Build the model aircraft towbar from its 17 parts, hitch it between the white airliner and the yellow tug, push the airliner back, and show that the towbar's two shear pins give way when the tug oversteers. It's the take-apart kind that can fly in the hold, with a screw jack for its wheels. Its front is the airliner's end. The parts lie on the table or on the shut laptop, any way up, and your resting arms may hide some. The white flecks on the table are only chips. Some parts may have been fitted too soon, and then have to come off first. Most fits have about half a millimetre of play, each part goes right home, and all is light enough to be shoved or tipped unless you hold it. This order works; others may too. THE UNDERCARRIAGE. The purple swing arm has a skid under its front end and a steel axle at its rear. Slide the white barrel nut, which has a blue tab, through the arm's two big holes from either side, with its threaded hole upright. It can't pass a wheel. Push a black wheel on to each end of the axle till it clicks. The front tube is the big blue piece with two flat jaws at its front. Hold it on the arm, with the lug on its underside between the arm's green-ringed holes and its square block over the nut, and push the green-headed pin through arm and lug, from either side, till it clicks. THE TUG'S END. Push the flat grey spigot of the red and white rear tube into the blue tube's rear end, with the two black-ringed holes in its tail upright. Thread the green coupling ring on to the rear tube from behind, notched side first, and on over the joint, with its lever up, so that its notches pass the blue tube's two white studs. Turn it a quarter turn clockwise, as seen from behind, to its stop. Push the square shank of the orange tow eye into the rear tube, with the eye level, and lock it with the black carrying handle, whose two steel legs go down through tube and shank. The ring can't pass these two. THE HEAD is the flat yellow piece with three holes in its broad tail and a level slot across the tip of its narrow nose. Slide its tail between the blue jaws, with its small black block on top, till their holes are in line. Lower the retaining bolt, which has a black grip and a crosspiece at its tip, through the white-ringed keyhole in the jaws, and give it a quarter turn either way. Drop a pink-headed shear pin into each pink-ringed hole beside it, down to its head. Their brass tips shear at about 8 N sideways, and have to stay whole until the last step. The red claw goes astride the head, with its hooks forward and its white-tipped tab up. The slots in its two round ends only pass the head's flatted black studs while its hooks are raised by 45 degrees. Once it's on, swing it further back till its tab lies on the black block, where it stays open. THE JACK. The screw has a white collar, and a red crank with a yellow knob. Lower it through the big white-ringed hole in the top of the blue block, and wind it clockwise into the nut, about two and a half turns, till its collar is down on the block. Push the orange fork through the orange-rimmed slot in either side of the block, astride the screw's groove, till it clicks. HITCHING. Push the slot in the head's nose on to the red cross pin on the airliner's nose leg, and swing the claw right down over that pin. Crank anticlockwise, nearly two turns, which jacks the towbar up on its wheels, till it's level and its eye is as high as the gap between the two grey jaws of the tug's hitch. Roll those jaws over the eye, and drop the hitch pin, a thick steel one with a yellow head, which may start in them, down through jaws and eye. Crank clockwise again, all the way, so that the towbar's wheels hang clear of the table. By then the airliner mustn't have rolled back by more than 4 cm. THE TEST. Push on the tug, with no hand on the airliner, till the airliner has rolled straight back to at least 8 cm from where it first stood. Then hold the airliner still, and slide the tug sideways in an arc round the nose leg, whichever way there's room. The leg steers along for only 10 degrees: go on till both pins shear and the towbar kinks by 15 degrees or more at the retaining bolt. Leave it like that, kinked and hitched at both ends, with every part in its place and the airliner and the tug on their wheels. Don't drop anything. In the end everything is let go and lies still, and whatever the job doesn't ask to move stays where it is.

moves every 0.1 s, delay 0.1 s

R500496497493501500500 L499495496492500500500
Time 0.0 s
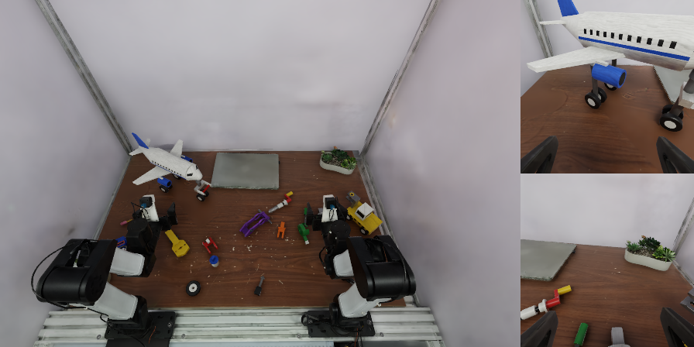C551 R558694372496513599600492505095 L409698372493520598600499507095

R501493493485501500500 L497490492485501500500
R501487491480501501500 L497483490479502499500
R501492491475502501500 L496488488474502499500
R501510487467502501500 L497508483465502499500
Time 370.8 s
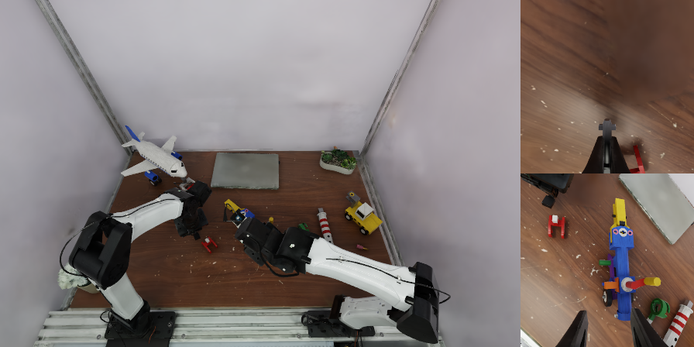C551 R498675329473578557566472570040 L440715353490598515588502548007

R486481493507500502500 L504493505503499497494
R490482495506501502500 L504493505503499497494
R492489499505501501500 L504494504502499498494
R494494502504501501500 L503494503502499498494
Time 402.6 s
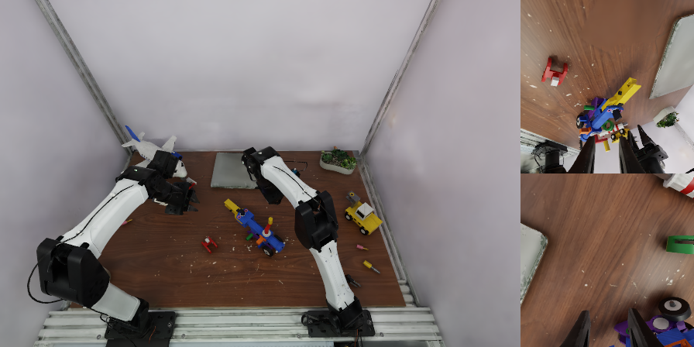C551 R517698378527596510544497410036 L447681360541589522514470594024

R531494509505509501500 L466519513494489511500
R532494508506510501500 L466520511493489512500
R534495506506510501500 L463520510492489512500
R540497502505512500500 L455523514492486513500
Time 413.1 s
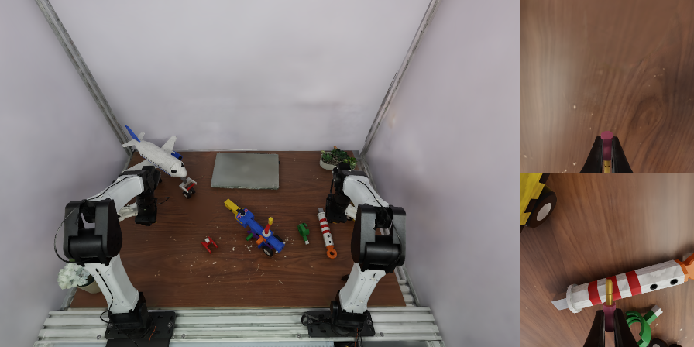C551 R564709364491600501482499402010 L399713360474596493481502598010

R450490507498493521491 L550493506504506498491
R450490505498492521491 L550495505504506498491
R463492500497494516491 L537495504503503498491
R463492500497494516491 L536500503503503497491
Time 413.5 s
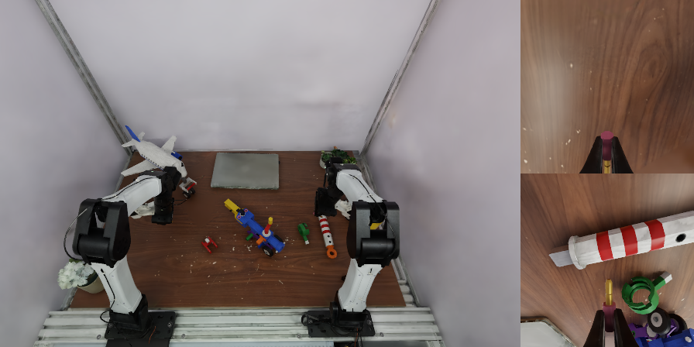C551 R554706368477597501488498401010 L412713361473596497490500600010

R461491500497494517491 L539505503503504497491
R455489502498493519491 L546509503504506497491
R462491500498494516491 L539507503504505496491
R460490499497494517491 L528513499502503497491
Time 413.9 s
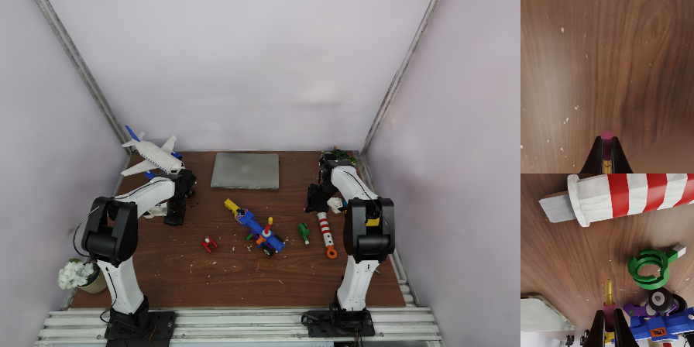C551 R543703371463593500495498400010 L424716362473596501499499600010

R456488499497493519491 L518519495500501497491
R454488500497493519491 L516523493499501498491
R450486499497492521491 L514516495
R449484498496492523491 L514506499501500497491
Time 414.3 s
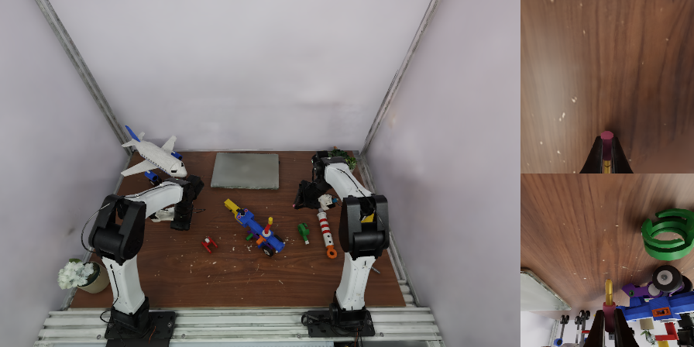C551 R532701373451587498501498400010 L426723359472596498501502600010

R453485497496492521491 L511499502502499497491
R452484496496492522491 L510498501502499497491
R450482494496491523491 L510498501502499497491
R455483494495492522491 L510498501502499497491
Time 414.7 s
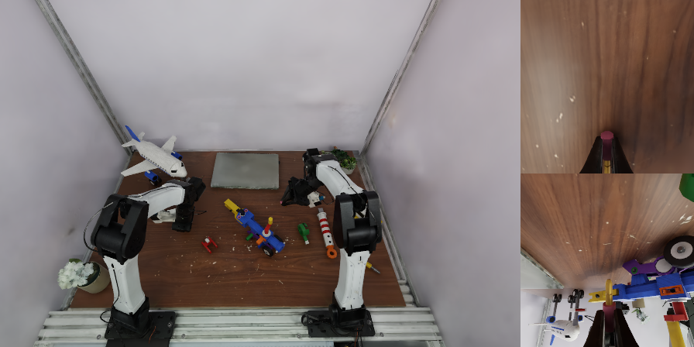C551 R521698374439579494508499400010 L426723360472596499500501600010

R454481493495492523491 L509498500501500497491
R452479492495491524491 L507497500
R458481491495492522491 L505497500
R459479490495492522491 L504497500
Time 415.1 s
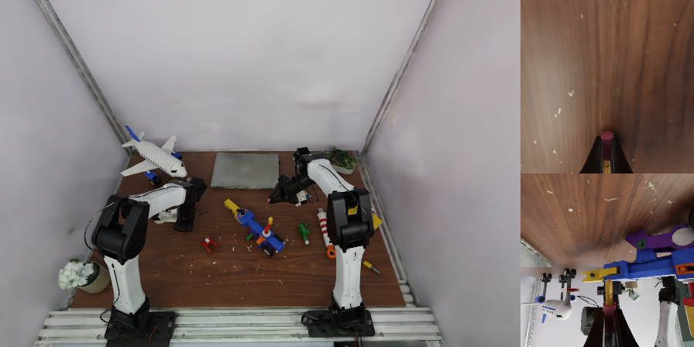C551 R509694374427567488516499401010 L427723360473596500500500600010

R462479490494493521491 L504497500
R464479492495493520491 L504497500
R470482492495494518491 L503497501
R475485492495495516491 L502498501
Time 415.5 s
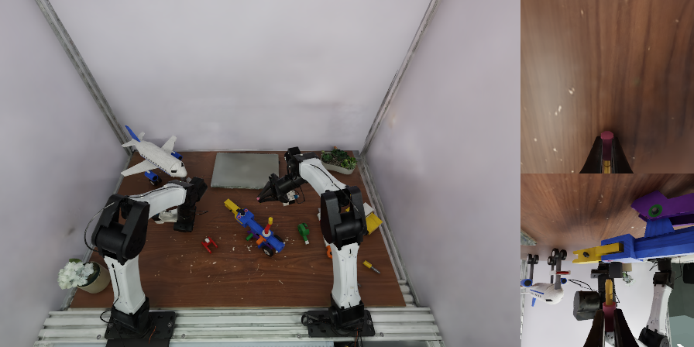C551 R498690373418554480523500403010 L428723359474597500500500600010

R478487492495495514491 L500498501
R479488494496496512491 L499497502
R481488494497496511491 L499497502
R483489493496496510491 L498498502
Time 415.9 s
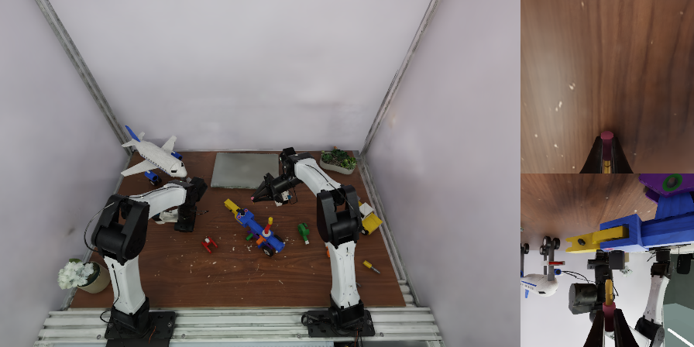C551 R495689372416549477526500403010 L429723359476597499500501600010

R484490494496496510491 L498498502
R484491494496496510491 L498498502
R485491492495496509491 L498498502
R488491493496497508491 L498498502
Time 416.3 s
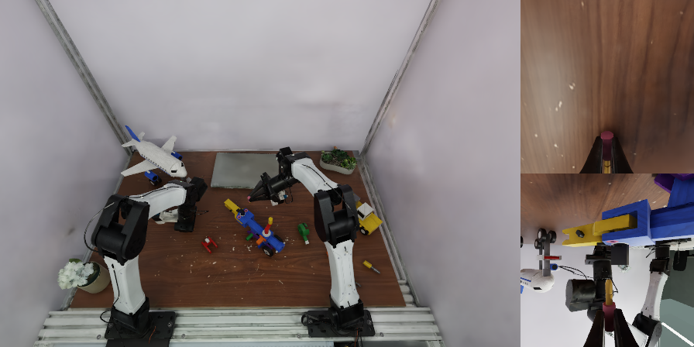C551 R491688372414545475529501404010 L429723359476597500500501600010

R491492493496498507491 L498498501
R493493494496499507491 L498499500
R493493494496499506491 L498500500
R494494494496499506491 L498500500
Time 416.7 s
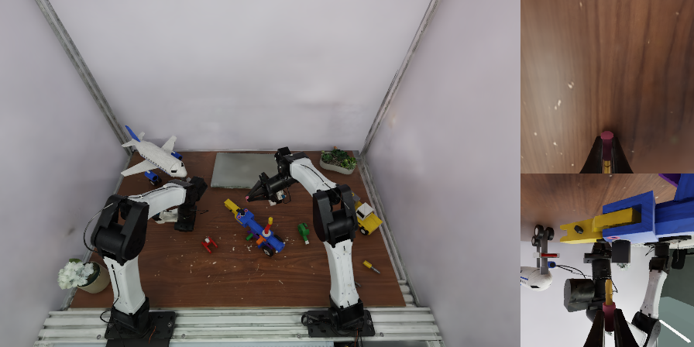C551 R490687372414544475529502404010 L429723360476597500500500600010

R494494493495499506491
R495495493496499505491
R496497495496499503491
R498499497498499502491
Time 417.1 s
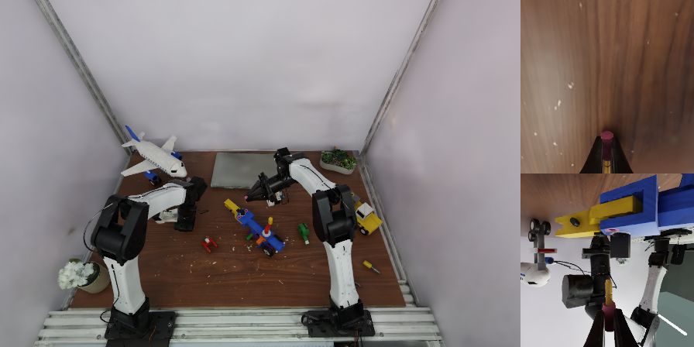C551 R489686370412539473530501405010 L429723360475597500500500600010

hold
hold
hold
R501502500
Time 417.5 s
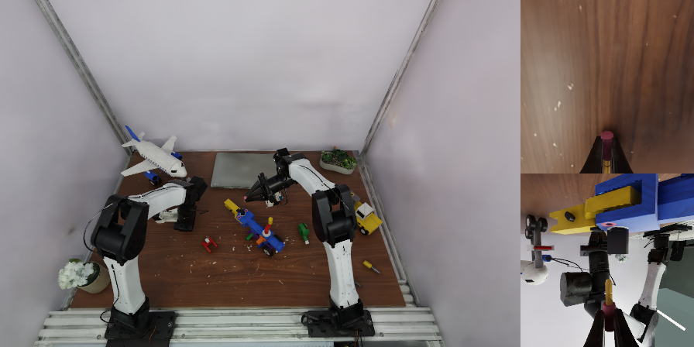C551 R489685370412538472530500405010 L429723360475597500500500600010

hold
hold
hold
hold
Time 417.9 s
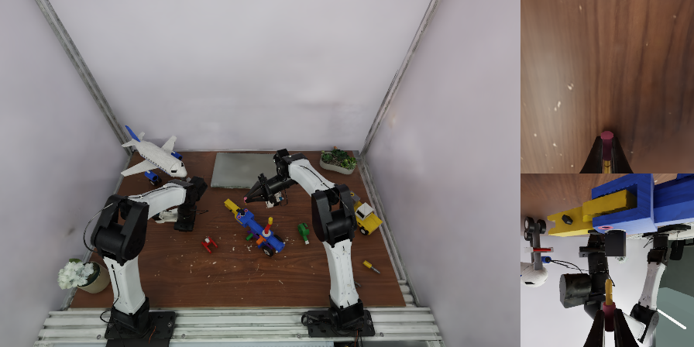C551 R489686370412538471531499405010 L429723360475597500500500600010

hold
hold
hold
hold
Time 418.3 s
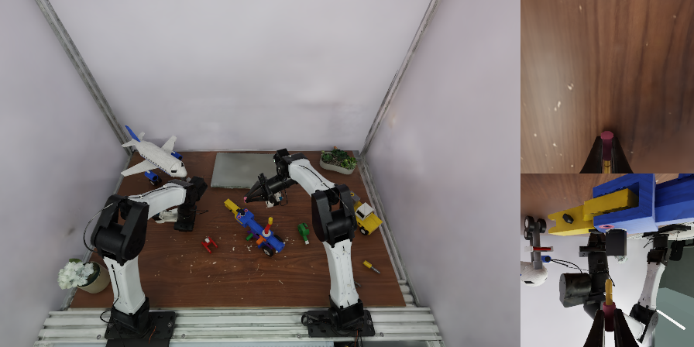C551 R489685370412538472531500405010 L429723360475597500500500600010

hold
hold
L500501499500500500518
L500501499500500500518
L500501499500500500514
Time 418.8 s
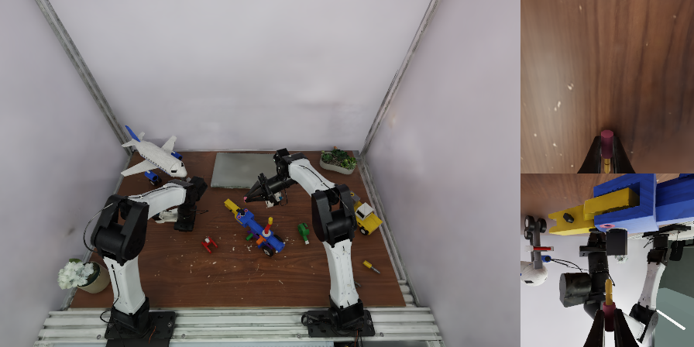C551 R489685370412538472531500405010 L429723360475597500500500600019

hold
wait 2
R500515501 L503487496498500500500
R500530501500501499491 L507473493496501500500
R500530501 L507474494497501499500
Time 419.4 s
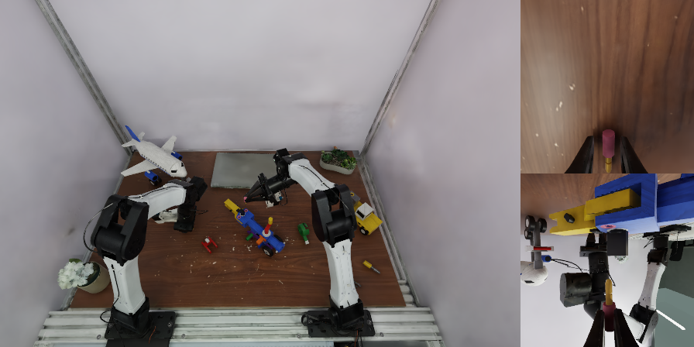C551 R488686370412538472531501405010 L429722359475597499500501600026

R500523500 L519472503500506495500
R500510502 L527476507500510492500
R500504500 L531480509500512490500
R500504499 L537482511501515488500
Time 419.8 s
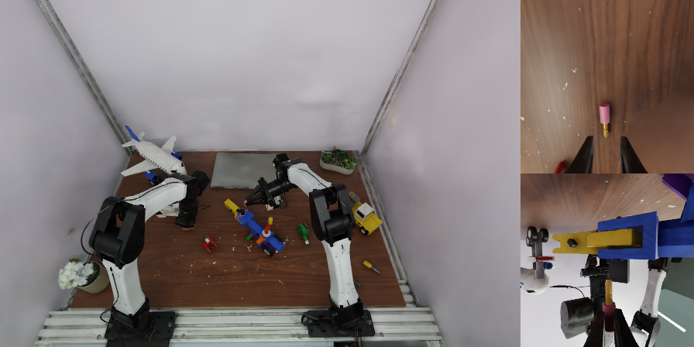C551 R489692371412538472530501405010 L435713362479598503508498600026

R500504498 L539485511501517487500
R501503498 L533487509500515489500
R501501498 L537486510501516488500
L540486509501518487500
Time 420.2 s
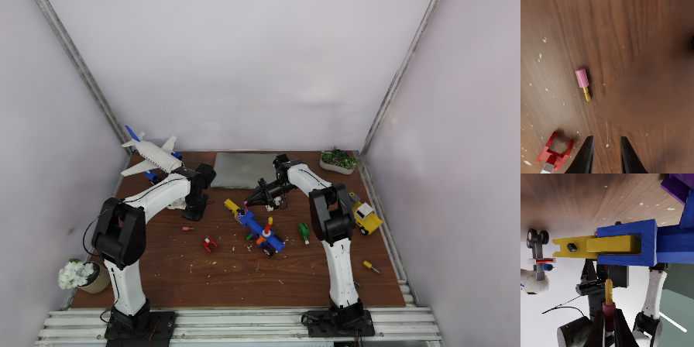C551 R489693370412538472530500405010 L443708365487599508521495598026

L533490506500515489500
L536489506501517489500
R500498500 L539487507501519488500
R500498500 L534490506501515490500
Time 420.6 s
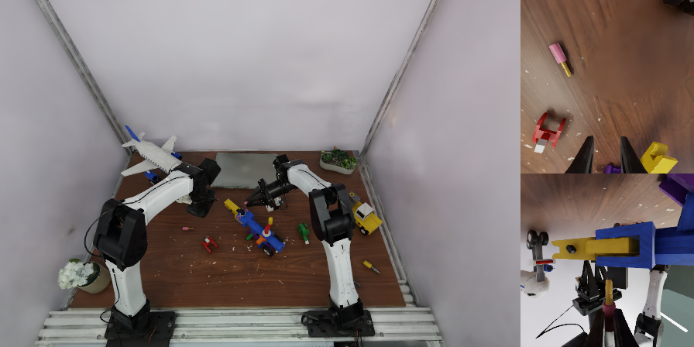C551 R489694370412539472530499405010 L452703367498599512534490593026

R500498500 L538488506502517489500
R500498500 L539489505501519489500
R500498500 L533492505501516491500
R500498500 L537489505502517490500
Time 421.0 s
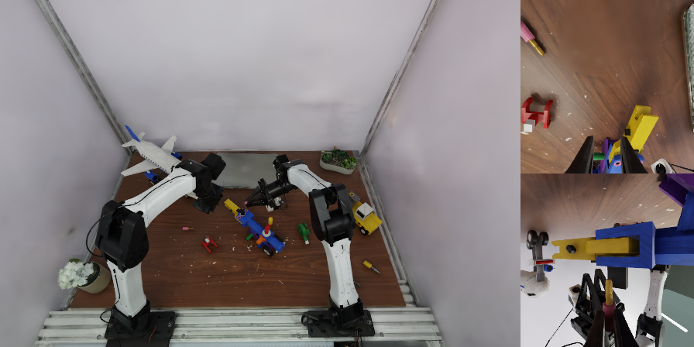C551 R489694370412539472530499405010 L463696369510598516549481585026

R500498500 L540490502502519490500
L534493503501516491500
R500498500 L534492503502516491500
L532494502501515491500
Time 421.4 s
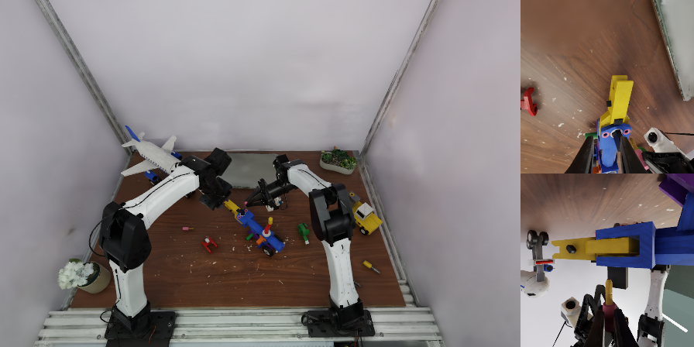C551 R489694370412539472530499405010 L471691369520596518560474576026

L532493502502515491500
L528496502501512492500
L525497502501511493500
L523497503501509494500
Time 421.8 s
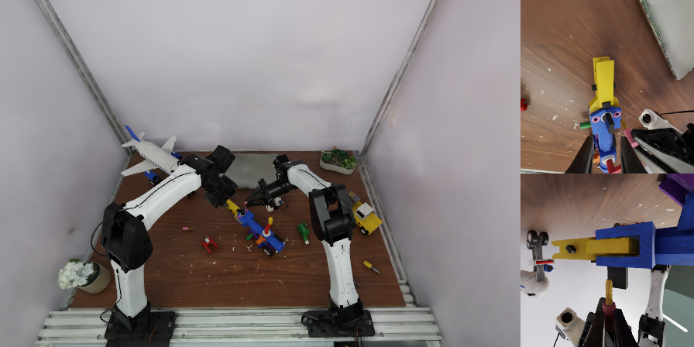C551 R489694370412539472530499405010 L476688369526595518566469569026

L522497503501509494500
L522498503501508495500
L520499503501507495500
L519500503501507495500
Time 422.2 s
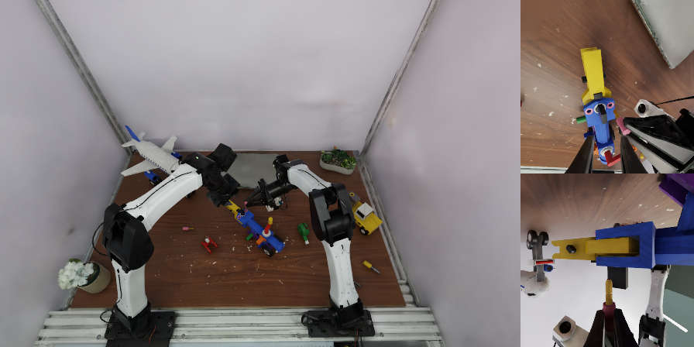C551 R489694370412539472530499405010 L479685369529594518569466564026

L519500503501506495500
L519499504501506495500
L517500505501505495500
L515502505500504496500
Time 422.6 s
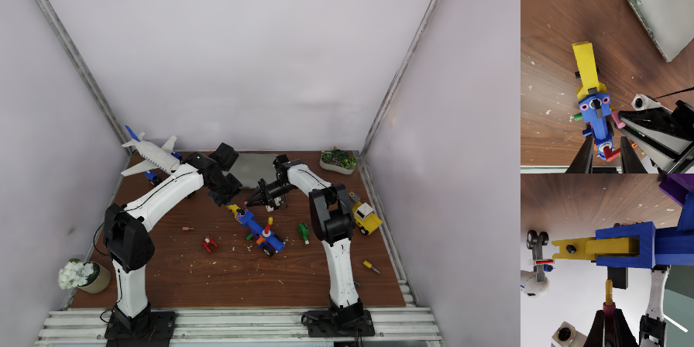C551 R489694370412539472530499405010 L481684368531593518571465561026

L513505504499503497500
L512505505499503497500
L512505504499503497500
L512505504500503496500
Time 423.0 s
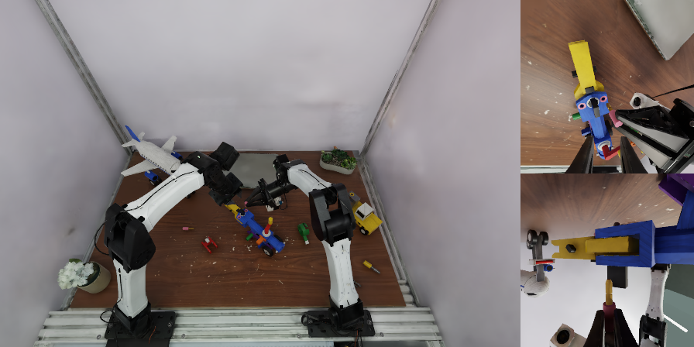C551 R489693370412539472530499405010 L482684369532593518571464560026

L510504503500502497500
L507501503500501497500
L505501502
L503500503
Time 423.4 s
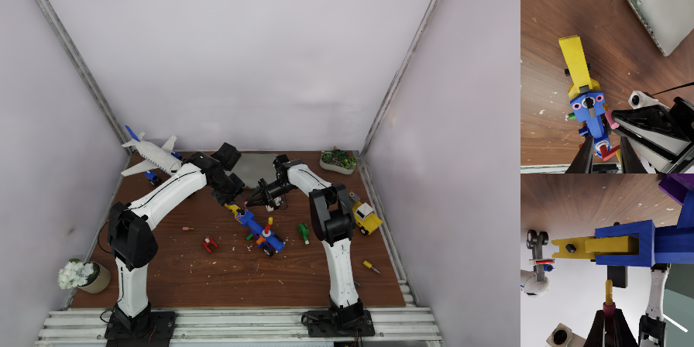C551 R489693370412539472530499405010 L484685369534593516572463559026

L501498502
L500498502
hold
hold
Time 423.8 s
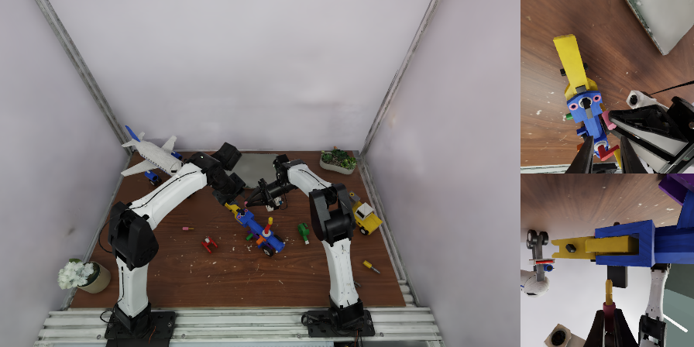C551 R489693370412539472530499405010 L485685369535592516571462559026

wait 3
R499502500
R499505500499500501491
R501507501
R502509502
R501509502
R500509501
R500509500
R500509500
R500509500
R500509500
R500509500
R500509500
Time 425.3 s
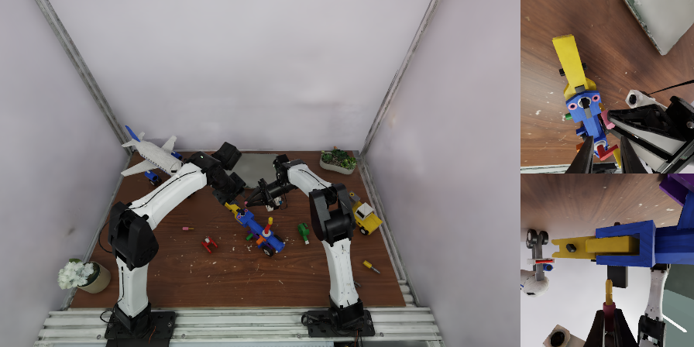C551 R489693370412539472530501405010 L485685369535592517571462559026

R500508500
R500507500
R500504499
hold
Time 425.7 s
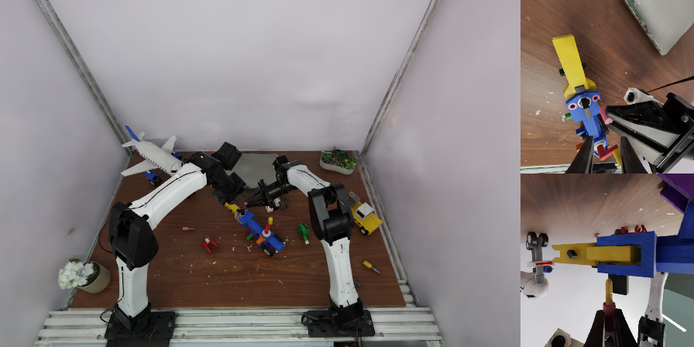C551 R489695370412538472530500405010 L485685369535592517571462559026

hold
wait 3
R498501500
R496501499
R496502499
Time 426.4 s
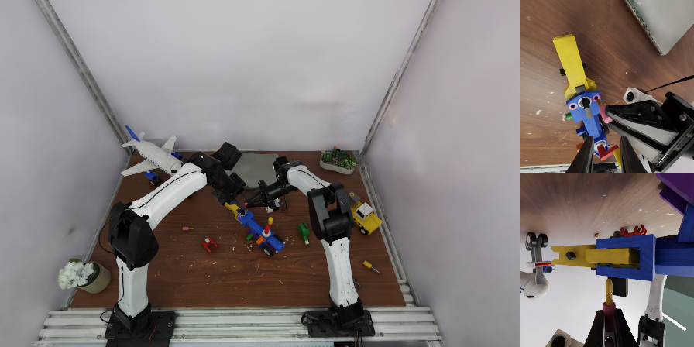C551 R489696370412538472530500405010 L485685369535592516571462559026

R497501499
R498501500
R498501500
R498502499
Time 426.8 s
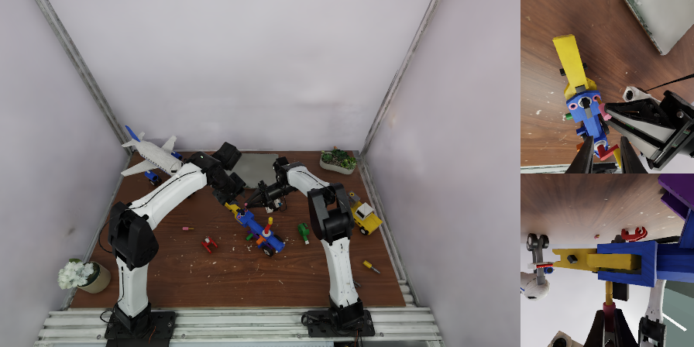C551 R489697371412538472530500405010 L485685369535592516571462559026

R498502499
R498503499
R498504499
R498505499
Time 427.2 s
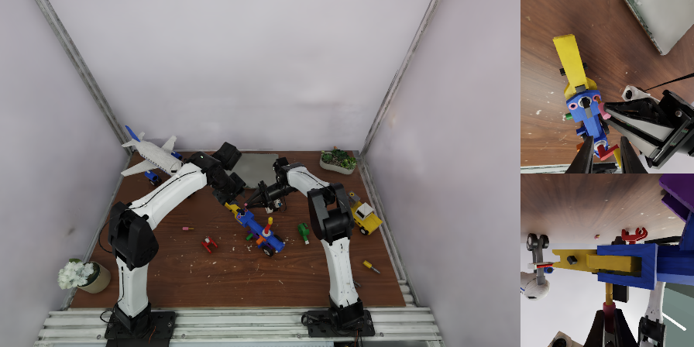C551 R489697370411537472530500405010 L485685369535592516571462559026

R498506500
R498507500
R498508500
R499509500
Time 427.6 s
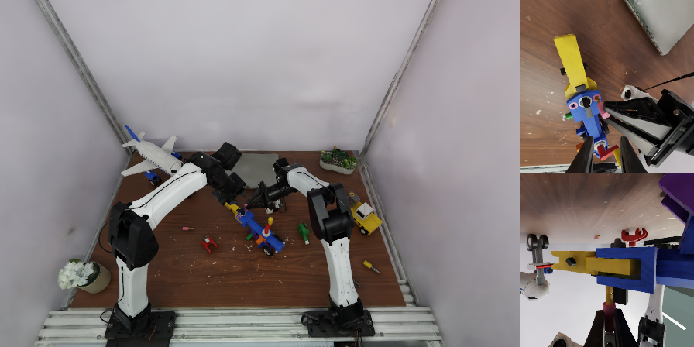C551 R488698370411537472530500405010 L485685369535592516571462559026

R498509500
R499507500
R498505500
R499504500
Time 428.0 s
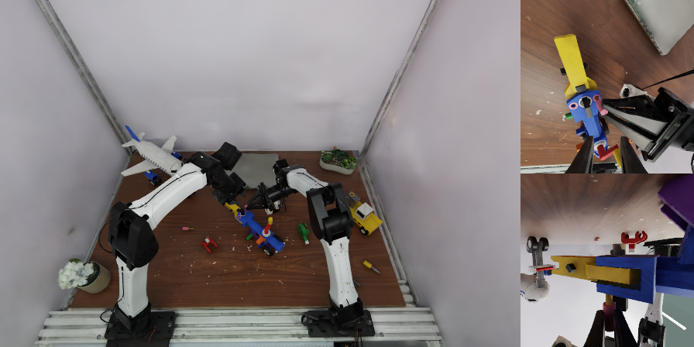C551 R488699370411536472530500405010 L485685369535592516571462559026

R499504500
R499504500
R498504500
R499503500
R499503500
R499502500
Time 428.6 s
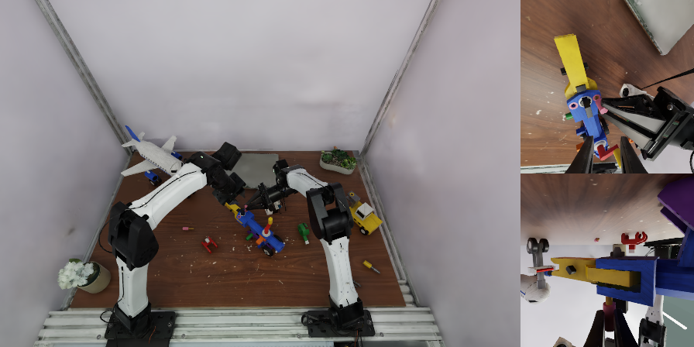C551 R488700370411536472530499405010 L485685369535592516571462559026

hold
hold
hold
hold
hold
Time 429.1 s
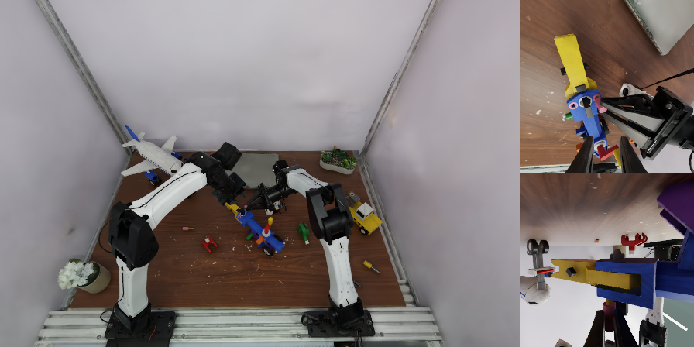C551 R488700370412537472530499405010 L485685369535592516571462559026

hold
hold
R500499500500500500514
R500499500500500500512
R500499500500500500510
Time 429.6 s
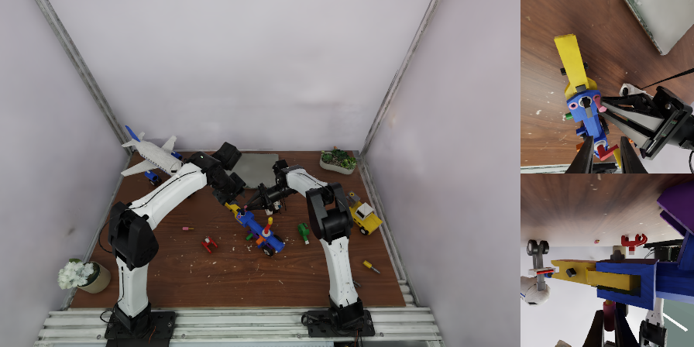C551 R488700370412538472530499405016 L485685369535592516571462559026

hold
hold
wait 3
R513494504 L485501501497495500500
R526489509 L470502502493490500500
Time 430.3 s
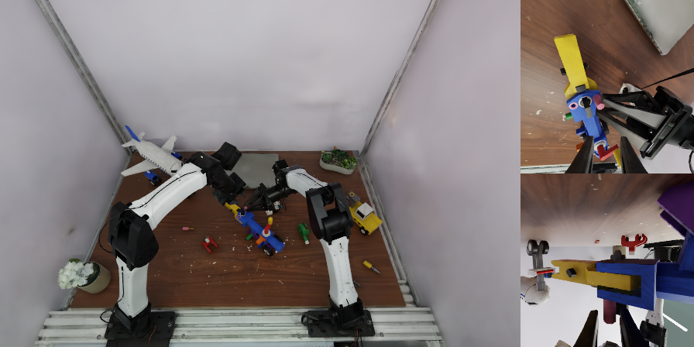C551 R488700370412538472530499405021 L484685369535592516571462559026

R529488510 L465502501491489500500
R527491506 L457502500489486500500
R518495498 L457500497489485499500
R510498495 L466499494491488498500
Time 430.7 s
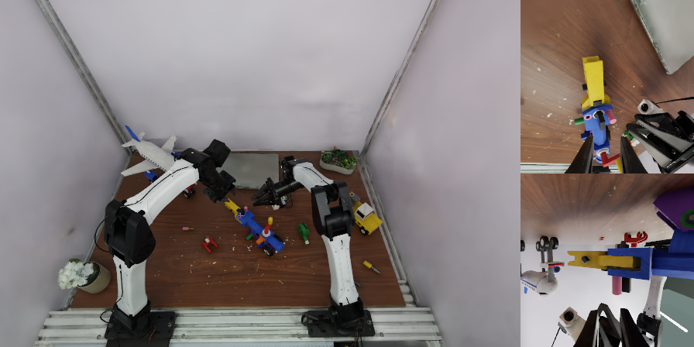C551 R496697374411538474529500404021 L474687373532594514564468570026

R504498496 L464498493492487497500
R504498498 L463495494492486496500
R503498500 L470492494494489496500
R503499500 L468495494494487496500
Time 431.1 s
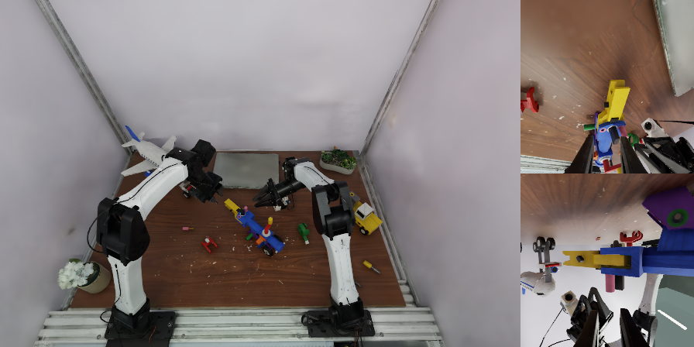C551 R496697373412537472530499405021 L463690374531595509553475581026

R503499501 L466500491493486496500
R503499500 L473499490495489496500
L470502493496487496500
L471505492496486495500
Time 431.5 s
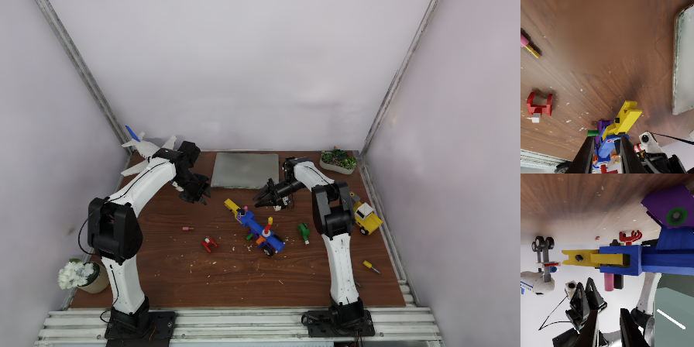C551 R496697373412537471531499405021 L452693373531595506541481589026

L476503493497488495500
L474506494497487495506
L474509493497487495506
L477509491497488495500
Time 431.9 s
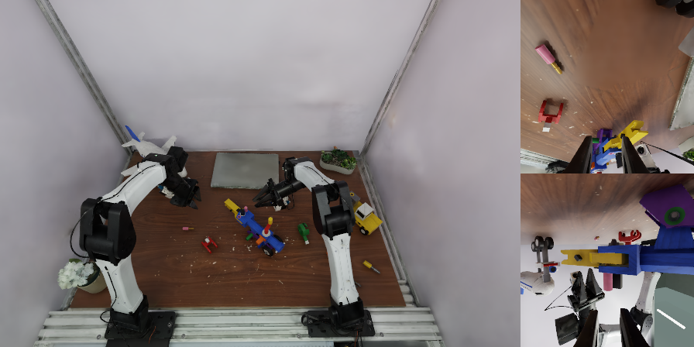C551 R497697373412537471531499405021 L443699371533594504529486595031

L476512489497487495500
L478512488498488495500
L478513486497488495500
L481509487498489496500
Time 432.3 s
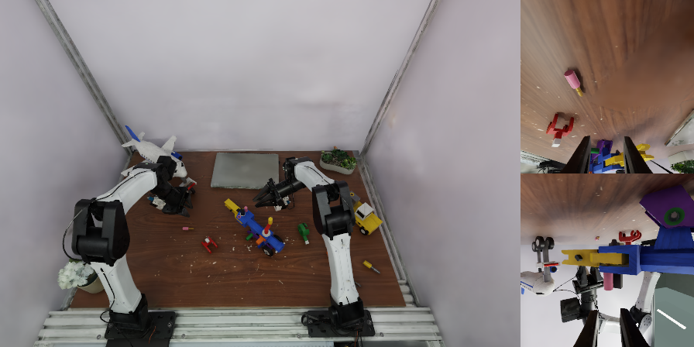C551 R497697373412537471530499405021 L434706368534594501516493598032

L486506488498491496500
L491502487499493496500
L493500489499494497500
L494499489500494497500
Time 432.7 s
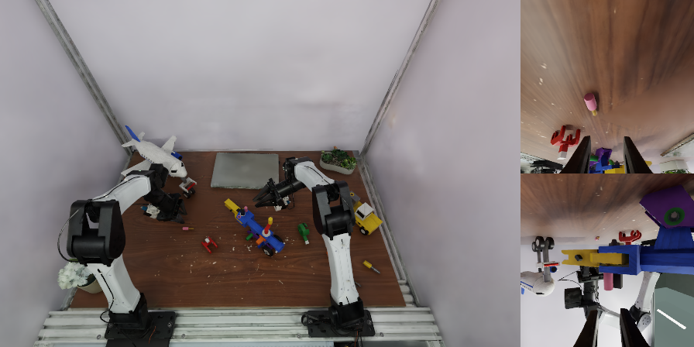C551 R497697373412537471530499405021 L429712364536593500508497600032

L495497491500495497500
L495497491500496497500
L496496492500496498500
L496497491499496498500
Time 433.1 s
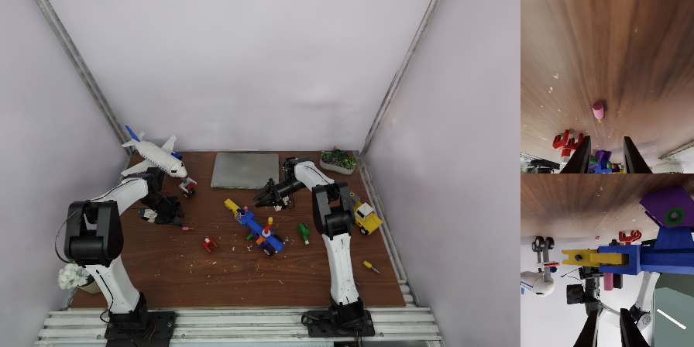C551 R497697373412537471530499405021 L427714362537593500504499600032

L496497490499496498500
L497495492500497498500
L499494493500497498500
L500493494501498498500
